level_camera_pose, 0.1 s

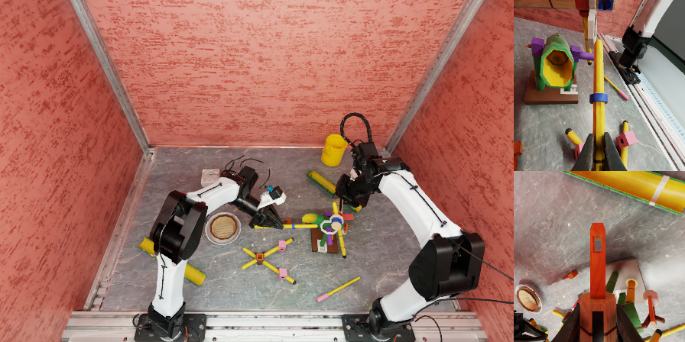R 279 708 462, -23 94 25, 85 32 -42, 28. L 81 747 385, 84 34 -43, -30 -36 -88, 10. Camera 883, 1 77 63, 100 -1 0
R570677365477594525585532458028 L520687346584534457470464412010

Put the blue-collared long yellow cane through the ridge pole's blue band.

R570677365477594525585532458000 L521683346585531457467467411000
